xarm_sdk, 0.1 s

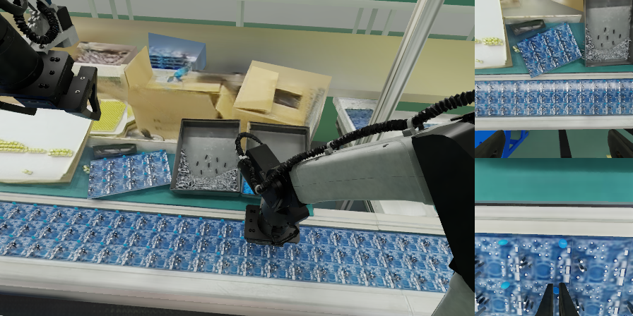R 279 -53 7, 24 6 -97, 2 -100 -6, 6. L 271 273 301, 46 0 -89, -1 -100 0, 94. Camera -65 0 527, 75 3 -66, 7 -100 4
right.set_servo_cartesian([279.4, -52.7, 7.0, -176.5, -14.2, 0.3])
right.set_gripper_position(52)
left.set_servo_cartesian([270.9, 272.9, 300.5, -179.9, -27.3, -0.6])
left.set_gripper_position(850)

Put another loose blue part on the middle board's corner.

right.set_servo_cartesian([281.2, -53.1, 10.1, -177.7, -15.0, 0.1])
right.set_gripper_position(7)
left.set_servo_cartesian([270.8, 272.8, 300.6, -179.9, -27.3, -0.6])
